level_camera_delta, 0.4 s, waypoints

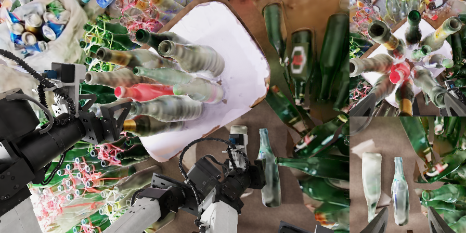R -176 745 -158, 13 95 28, 98 -16 9, 55. L -386 390 8, 9 88 47, 98 0 -18, 94. Camera 694, -50 86 -4, 86 50 0

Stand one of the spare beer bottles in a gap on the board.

R483584486501500492499
